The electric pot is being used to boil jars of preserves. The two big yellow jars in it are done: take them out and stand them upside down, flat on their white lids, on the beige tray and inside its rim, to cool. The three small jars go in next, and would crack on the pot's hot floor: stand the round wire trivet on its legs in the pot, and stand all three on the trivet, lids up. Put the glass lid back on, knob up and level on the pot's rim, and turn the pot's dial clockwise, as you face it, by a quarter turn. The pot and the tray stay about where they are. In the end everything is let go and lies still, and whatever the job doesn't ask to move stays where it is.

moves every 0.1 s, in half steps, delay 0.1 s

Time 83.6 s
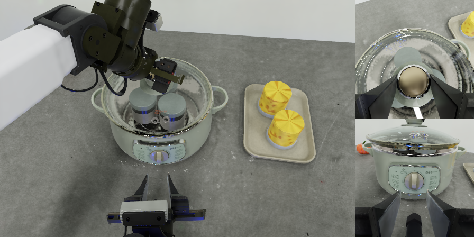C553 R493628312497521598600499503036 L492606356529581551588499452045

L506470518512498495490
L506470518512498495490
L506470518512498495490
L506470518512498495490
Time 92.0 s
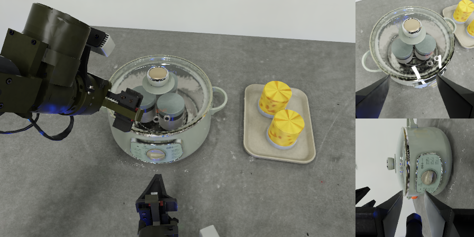C553 R494617304497520598502598480030 L478596330530578555588500452065

L496498496
hold
hold
hold
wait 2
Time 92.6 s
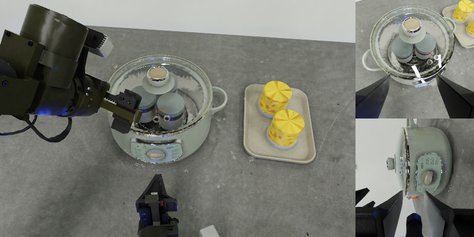C553 R494617304497520598502598480030 L478596330530578555588500452065

hold
hold
hold
hold
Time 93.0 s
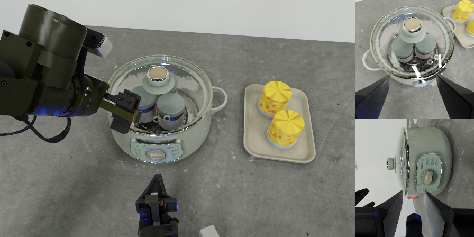C553 R494617304497520598502598480030 L478596330530578555588500452065

hold
hold
hold
hold
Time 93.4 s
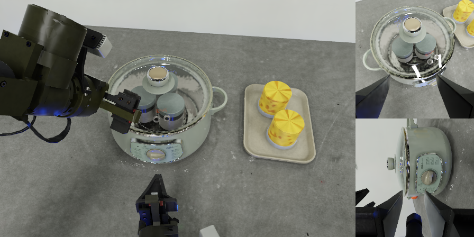C553 R494617304497520598502598480030 L478596330530578555588500452065

done
